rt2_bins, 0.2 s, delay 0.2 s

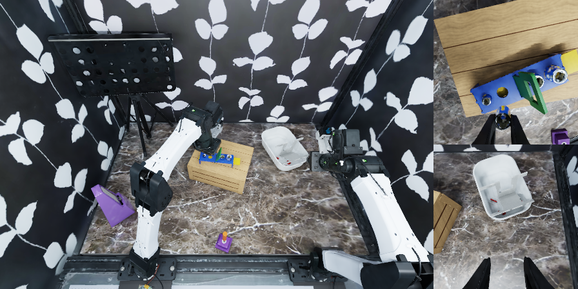R 316 -300 248, 62 1 -78, 1 -100 -1, 39. L 381 93 205, 20 -11 -97, -48 -88 1, 15. Camera -120 63 871, 63 0 -78, 1 -100 1

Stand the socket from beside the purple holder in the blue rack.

0 128 128 128 128 128 128 143 128 128 129 128 128 128 231
